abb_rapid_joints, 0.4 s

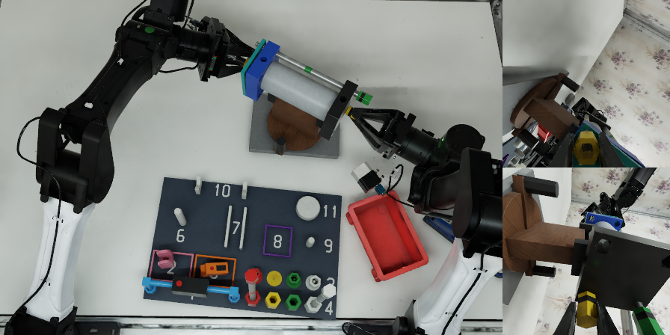R joints -11 120 38 82 -72 -98, 396 -221 123, 50 87 1, -14 7 99, 17. L joints -18 148 128 -32 62 -74, 510 -24 126, 1 -93 -36, 52 -31 80, 21. Camera -23 -23 990, 34 0 -94, 1 -100 1
T_ROB_R: MoveAbsJ [-10.8,119.9,37.8,81.9,-71.5,-98.2], vmax, fine, tool0;
T_ROB_R: g_MoveTo 16.8;
T_ROB_L: MoveAbsJ [-18.2,147.7,128.2,-31.9,61.7,-74.1], vmax, fine, tool0;
T_ROB_L: g_MoveTo 20.8;

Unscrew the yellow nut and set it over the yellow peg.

T_ROB_R: MoveAbsJ [-10.9,119.5,37.8,80.4,-71.1,-117.4], vmax, fine, tool0;
T_ROB_R: g_MoveTo 0.0;
T_ROB_L: MoveAbsJ [-18.1,147.8,128.2,-31.9,61.9,-74.1], vmax, fine, tool0;
T_ROB_L: g_MoveTo 0.0;
